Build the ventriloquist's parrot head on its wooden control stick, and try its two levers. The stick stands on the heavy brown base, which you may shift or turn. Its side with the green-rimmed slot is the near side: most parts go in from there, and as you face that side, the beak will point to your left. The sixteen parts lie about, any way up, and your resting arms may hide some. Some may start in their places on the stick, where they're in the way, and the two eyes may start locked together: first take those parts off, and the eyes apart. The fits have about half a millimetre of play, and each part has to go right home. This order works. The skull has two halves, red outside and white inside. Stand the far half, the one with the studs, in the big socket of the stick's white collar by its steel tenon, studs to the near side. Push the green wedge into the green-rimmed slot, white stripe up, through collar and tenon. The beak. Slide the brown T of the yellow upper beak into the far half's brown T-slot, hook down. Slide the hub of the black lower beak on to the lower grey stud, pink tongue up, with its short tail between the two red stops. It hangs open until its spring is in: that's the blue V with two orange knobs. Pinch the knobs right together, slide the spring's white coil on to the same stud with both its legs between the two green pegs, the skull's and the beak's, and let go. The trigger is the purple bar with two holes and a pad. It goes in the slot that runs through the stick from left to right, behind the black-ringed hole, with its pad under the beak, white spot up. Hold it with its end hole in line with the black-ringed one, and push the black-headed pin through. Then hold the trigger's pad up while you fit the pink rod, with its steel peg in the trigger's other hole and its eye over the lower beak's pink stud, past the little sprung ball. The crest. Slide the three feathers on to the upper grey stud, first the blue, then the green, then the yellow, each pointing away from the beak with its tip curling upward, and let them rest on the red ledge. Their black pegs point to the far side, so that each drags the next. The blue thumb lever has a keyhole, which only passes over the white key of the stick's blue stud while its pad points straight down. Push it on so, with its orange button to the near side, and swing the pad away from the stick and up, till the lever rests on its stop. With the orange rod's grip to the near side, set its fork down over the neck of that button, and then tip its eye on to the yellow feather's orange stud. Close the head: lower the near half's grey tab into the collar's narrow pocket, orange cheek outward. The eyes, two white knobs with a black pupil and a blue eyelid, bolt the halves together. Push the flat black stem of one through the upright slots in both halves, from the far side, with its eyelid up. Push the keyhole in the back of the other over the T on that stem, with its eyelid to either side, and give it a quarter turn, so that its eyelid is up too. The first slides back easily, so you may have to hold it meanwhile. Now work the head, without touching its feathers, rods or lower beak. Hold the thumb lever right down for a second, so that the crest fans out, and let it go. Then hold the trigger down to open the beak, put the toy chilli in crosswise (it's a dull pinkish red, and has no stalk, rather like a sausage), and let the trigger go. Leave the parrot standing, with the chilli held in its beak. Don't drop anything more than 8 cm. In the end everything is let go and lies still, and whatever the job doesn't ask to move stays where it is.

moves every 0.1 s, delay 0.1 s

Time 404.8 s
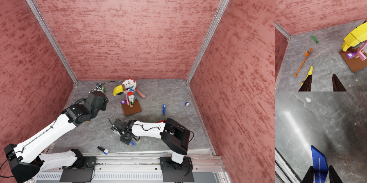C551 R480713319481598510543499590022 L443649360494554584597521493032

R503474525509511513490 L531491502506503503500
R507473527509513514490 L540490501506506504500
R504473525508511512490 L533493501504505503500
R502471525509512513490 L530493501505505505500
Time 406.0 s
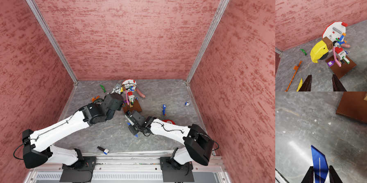C551 R490700335460586532573510567022 L467643360505544589594528481032

R509452539512519524490
R508450539512519525490 L501502500
R509447539512519525490
R510446539513518526490
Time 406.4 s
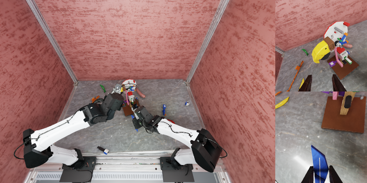C551 R494692345453576545582520553022 L467643361503544590594530482032

R511444537513518526490
R512443537514518526490
R513441536514518526490
R514439535514517526490
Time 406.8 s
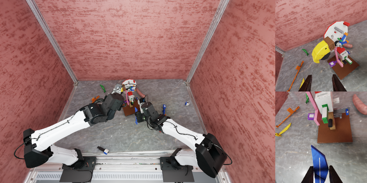C551 R498684354449564558586533539022 L467643361503544590593531482032

R516438534515518527490
R517436533516518527490
R518436532516518527490
R519433531517518527490
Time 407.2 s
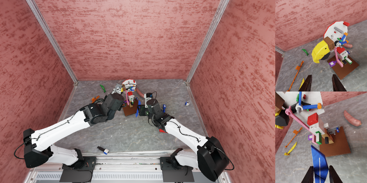C551 R502675361448551568584547529022 L467643361503544590593531482032

R521432529517518528490
R522430528518518528490
R521435523518517525490
R519440519517515522490
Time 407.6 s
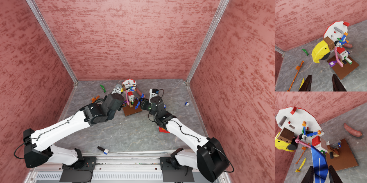C551 R506664370450533580574564520022 L467643361503544590593531482032

R518445516516514519490
R519449515514514518490
R517446517515515520490
R514443520516516523490
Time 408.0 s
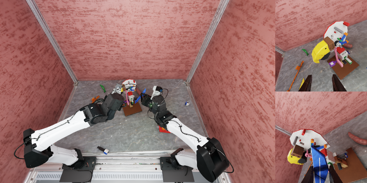C551 R507656374453521586566573518022 L467643361503544590593531482032

R504447523514514522490
R497450523512511521490
R495451519512509518490
R495453515511507515490
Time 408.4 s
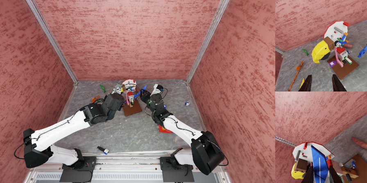C551 R506653380460513591557581513022 L467643361503544590593531482032

R498457512511506512490
R499459511510505510490
R500461510510505508490
R499463509510505507490
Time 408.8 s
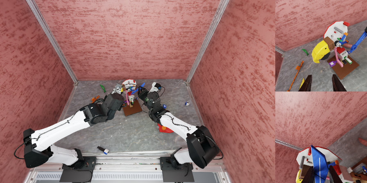C551 R503652384461510592552585513022 L467643361503544590593531482032

R499463508510504507490
R500464508510504507490
R501463508509504507490
R502463506510504507490
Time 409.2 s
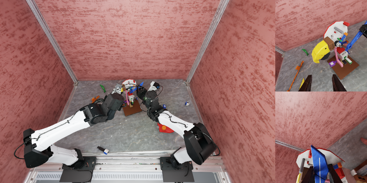C551 R501652386461510592551585512022 L467643361503544590593531482032

R504463504510504507490
R505465502509504506490
R506465502509504506490
R506465502509504505490
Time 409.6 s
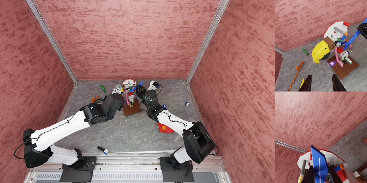C551 R500651387461509592550586513022 L467643361503544590593531482032

R506465502509504505490
R505468501509504505490
R504477500507503503490
R503486498504502502490
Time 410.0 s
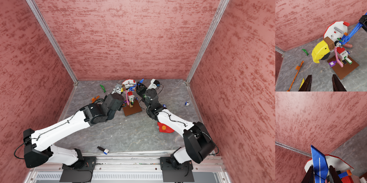C551 R501645388463503593547587516022 L467643361503544590593531482032

R502492498
R501494498
R501496498
R500498499
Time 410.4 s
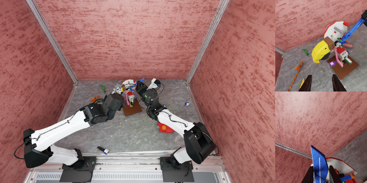C551 R502643388465500594546587517022 L467643361503544590593531482032

hold
R499502500
R499502500
R499502500
R499502500
R499502500
R499502500
R499502500
R499502500
R499502500
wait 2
R497501501
R495500503
R493499505
